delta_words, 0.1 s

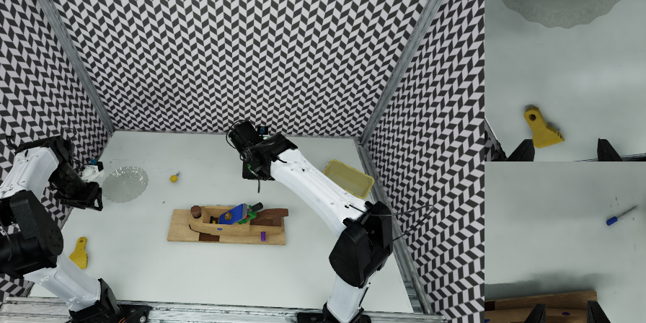R 69 603 479, 14 83 54, 99 -9 -11, 33. L -457 687 399, 4 100 -3, 99 -5 -13, 50. Camera 817, 1 76 65, 100 -1 0

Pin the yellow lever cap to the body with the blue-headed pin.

R right 18 down 7 away 20 tipaway 2 cw 12 tipright 2 open 1 L left 28 down 9 near 26 tipnear 2 ccw 8 tipleft 2 close 1
